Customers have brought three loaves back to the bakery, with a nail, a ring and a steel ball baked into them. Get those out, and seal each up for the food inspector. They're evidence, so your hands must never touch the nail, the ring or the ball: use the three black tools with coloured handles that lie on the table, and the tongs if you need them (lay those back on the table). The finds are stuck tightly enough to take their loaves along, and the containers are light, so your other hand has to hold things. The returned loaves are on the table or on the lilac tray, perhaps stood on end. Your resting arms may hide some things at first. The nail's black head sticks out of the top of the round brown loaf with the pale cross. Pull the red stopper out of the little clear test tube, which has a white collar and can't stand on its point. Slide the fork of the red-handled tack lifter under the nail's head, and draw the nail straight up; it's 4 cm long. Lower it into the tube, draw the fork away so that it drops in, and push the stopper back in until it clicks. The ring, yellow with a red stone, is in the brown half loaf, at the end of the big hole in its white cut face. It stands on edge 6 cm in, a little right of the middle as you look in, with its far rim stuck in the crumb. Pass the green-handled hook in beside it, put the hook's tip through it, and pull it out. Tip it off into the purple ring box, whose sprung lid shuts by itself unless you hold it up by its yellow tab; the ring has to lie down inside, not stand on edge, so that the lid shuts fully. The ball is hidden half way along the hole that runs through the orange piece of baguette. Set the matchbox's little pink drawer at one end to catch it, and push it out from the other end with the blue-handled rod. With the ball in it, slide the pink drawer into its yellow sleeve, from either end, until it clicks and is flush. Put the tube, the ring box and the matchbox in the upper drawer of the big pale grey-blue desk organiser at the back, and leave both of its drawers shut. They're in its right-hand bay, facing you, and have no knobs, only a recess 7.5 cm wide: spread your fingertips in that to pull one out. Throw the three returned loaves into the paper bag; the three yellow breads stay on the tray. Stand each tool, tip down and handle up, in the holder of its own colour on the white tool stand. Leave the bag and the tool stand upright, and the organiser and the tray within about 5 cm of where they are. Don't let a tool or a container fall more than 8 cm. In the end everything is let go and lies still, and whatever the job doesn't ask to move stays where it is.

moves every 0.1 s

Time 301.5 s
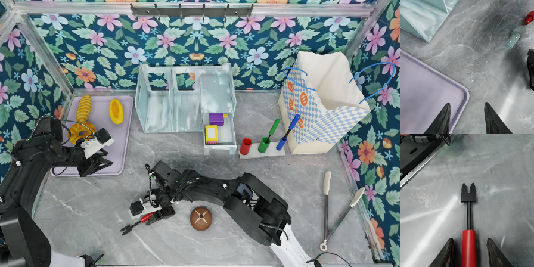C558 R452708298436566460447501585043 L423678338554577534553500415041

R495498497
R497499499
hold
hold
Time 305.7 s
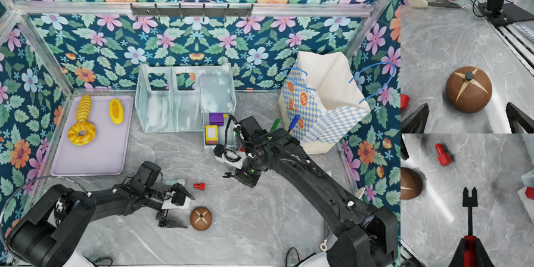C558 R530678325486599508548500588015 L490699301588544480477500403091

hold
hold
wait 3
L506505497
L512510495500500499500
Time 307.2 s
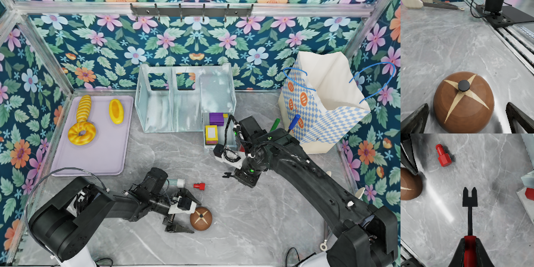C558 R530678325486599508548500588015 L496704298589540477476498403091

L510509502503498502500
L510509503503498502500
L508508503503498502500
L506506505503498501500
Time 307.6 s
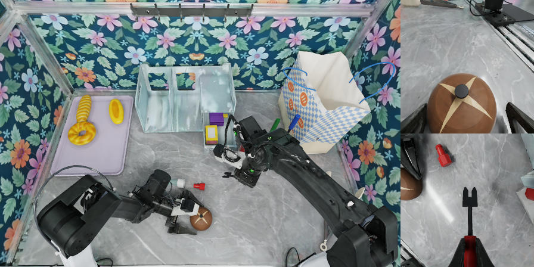C558 R530678325486599508548500588015 L498706297589540477476498403091

L504504505503498501500
L504503505503498501500
L503502505503498502500
L503503504503498502500
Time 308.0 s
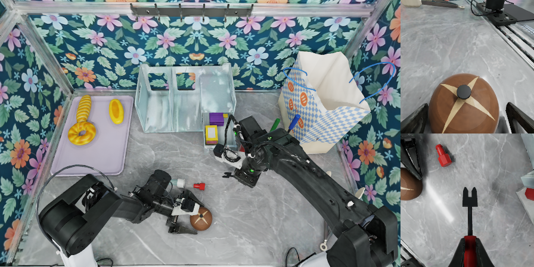C558 R530678325486599508548500588015 L498706298589540478476499403091

L503502503503498502500
L502501503
L501500503
L501499502
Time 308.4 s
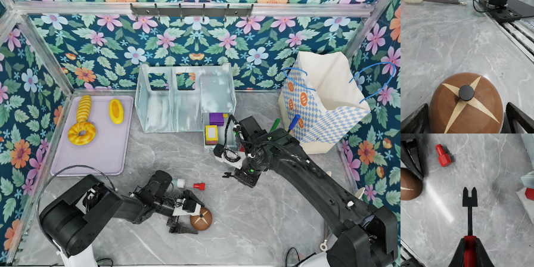C558 R530678325486599508548500588015 L498707298588542480478500403091

L501499501
L501498501
L501498500
hold
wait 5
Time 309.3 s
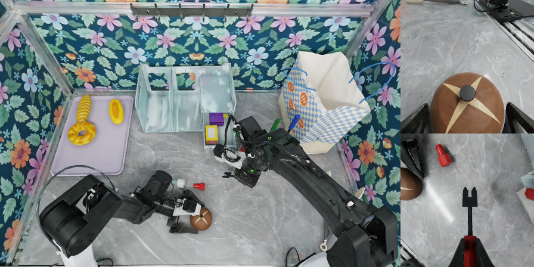C558 R530678325486599508548500588015 L499707298588543480478500402091

R500506489502492510490 L500499500500500499472
R500513477505483520490 L500499501500500499472
R500518465506475529490 L500499500500500501484
R498513465509471535490 L500499499500500503489
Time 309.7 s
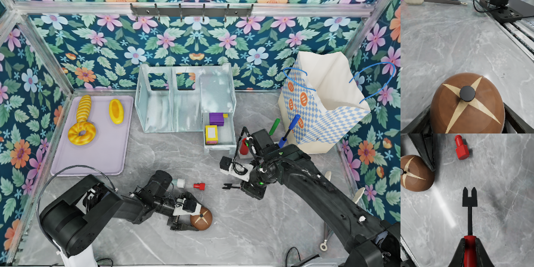C558 R533684316470595505537507593015 L499707298588542480478500402075

R490509469512468538490 L500499499500500503489
R487511468513466540490 L500499500500500503489
R485511469512468538490
R484509470512470536490
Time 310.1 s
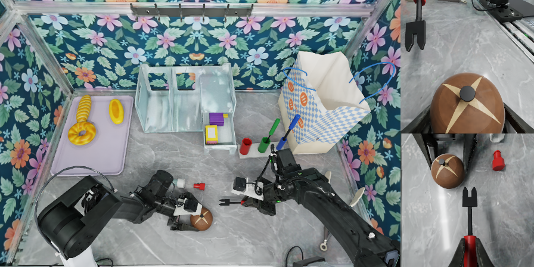C558 R533690306440580498509509599015 L499707298587544480478499402075

R481507477511476529490
R480508481509481523490
R480511487506488516490
R480513490504493511490
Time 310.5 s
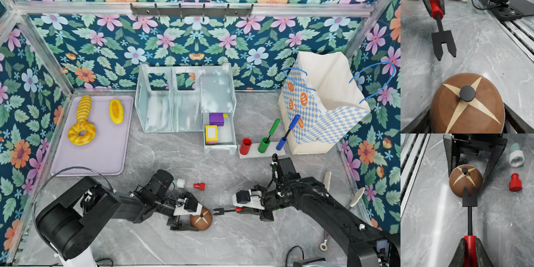C558 R528694302427568493491501600015 L499707298587545480478499402075

R484509492502496508490
R490504494500498506490
R495501496498500505490
R497501493497500504490
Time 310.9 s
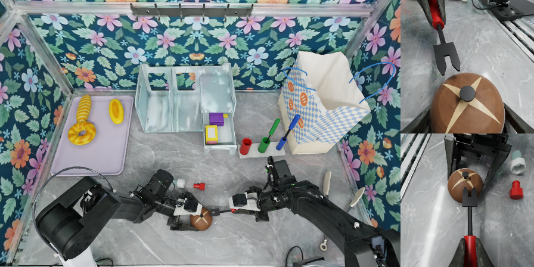C558 R525696303425566494489496599015 L499707298587545480478499402075

R498501491496500504490
R498501490495499504490
R499501491496499503490
R499500494497500502490
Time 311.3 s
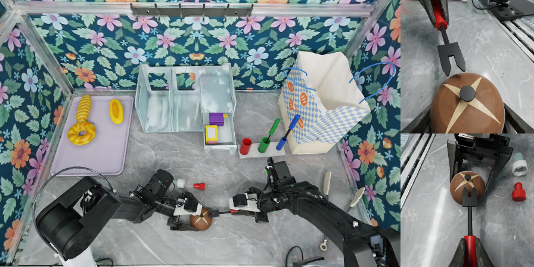C558 R525696301423564492489499599015 L499707298587545480478499402075

R500501495
R501501497
hold
hold
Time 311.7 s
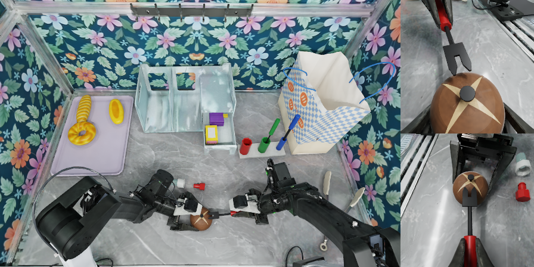C558 R525696300423563491489500599015 L499707298587545480478499402075

hold
R498500502501500501490
R496501504
R495502504
R494503504501500502490
R494504503
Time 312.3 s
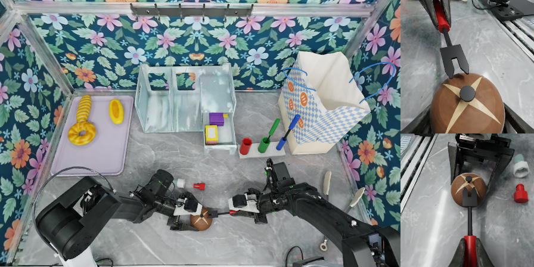C558 R524696301422562492489500599015 L499707298587545480478499402075

R494505503
R492504503500501501490
R490503502
R488502502
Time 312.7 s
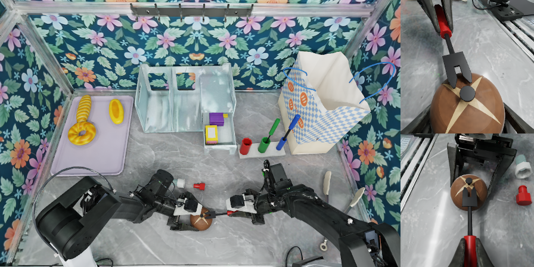C558 R522697301422561491489501599015 L499707298587545480478499402075

R488501503
R488500504
R489501504
R489501504
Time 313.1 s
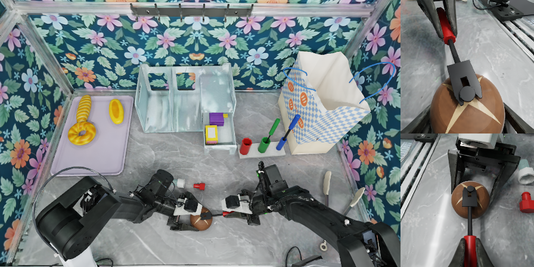C558 R518697300421560490489502599015 L499707298587545480478499402075

R490501505502502499490
R489502504
R490501503
R492501503503500499490
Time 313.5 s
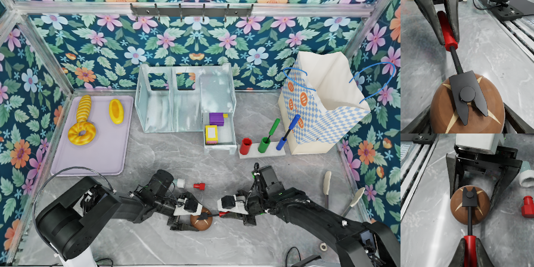C558 R516697299421561490490502599015 L499707298587545480478499402075

R495501502
R496501502503499499490
R496501502503499499490
R496499501503498500490
R496497501502498501490
R496494501502498502490
R496491500502498503490
R496488500502498504490
R495485500502498504490
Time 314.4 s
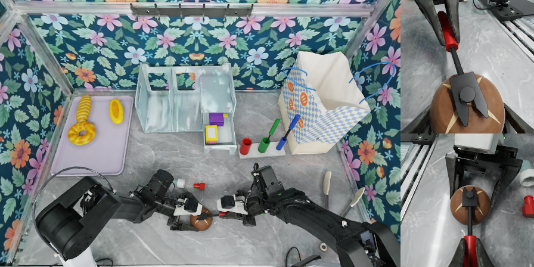C558 R515697299421561490490503599015 L499707298587545480478499403075

R495482500501498506490
R495480500501498507490
R495477501502498508490
R495474502502498510490
